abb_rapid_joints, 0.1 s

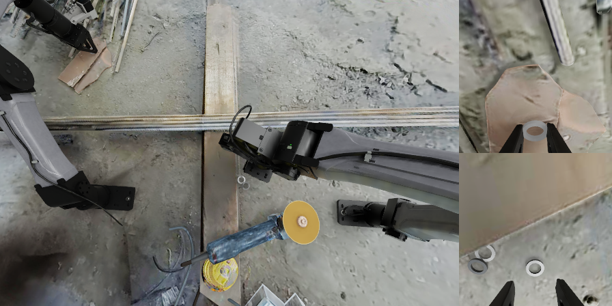R joints 68 106 71 -46 0 -1, 130 -55 44, 4 16 -99, 94 -35 -2, 40. L joints 16 147 133 -70 6 40, 499 526 9, 10 -6 -99, -42 -91 2, 24. Camera 61 0 564, 17 3 -99, 6 -100 -3
T_ROB_R: MoveAbsJ [68.5,105.6,71.4,-45.5,-0.4,-1.3], vmax, fine, tool0;
T_ROB_R: g_MoveTo 40.4;
T_ROB_L: MoveAbsJ [16.1,147.1,132.9,-70.4,5.6,40.1], vmax, fine, tool0;
T_ROB_L: g_MoveTo 23.9;

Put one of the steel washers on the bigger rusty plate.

T_ROB_R: g_MoveTo 39.7;
T_ROB_L: MoveAbsJ [17.1,146.8,133.9,-71.0,6.4,40.5], vmax, fine, tool0;
T_ROB_L: g_MoveTo 17.5;
